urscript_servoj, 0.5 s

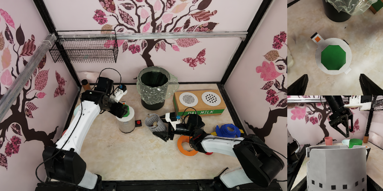R joints 32 85 29 54 -47 0, 247 0 222, 18 98 -2, 98 -18 -1, 76. L joints -13 87 86 -62 12 20, 344 189 242, 40 -29 -87, -58 -81 1, 88. Camera -132 62 905, 65 0 -76, -2 -100 -1
servoj([0.5612, 1.4815, 0.5052, 0.9450, -0.8188, -0.0044]) # right
rq_move(43) # right
servoj([-0.2279, 1.5178, 1.5046, -1.0764, 0.2084, 0.3411]) # left
rq_move(9) # left

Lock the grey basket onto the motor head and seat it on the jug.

rq_move(158) # right
servoj([-0.2074, 1.5035, 1.4722, -1.0429, 0.2342, 0.3861]) # left
rq_move(8) # left
